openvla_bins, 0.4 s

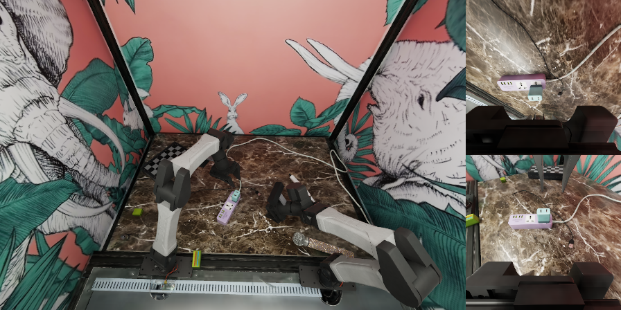R 160 255 830, -67 15 72, 48 -65 59, 36. L 15 120 837, 24 75 62, 52 -64 57, 45. Camera 852, 1 -65 -76

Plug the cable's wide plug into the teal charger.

128 128 128 128 128 128 123 180 115 167 162 165 129 123
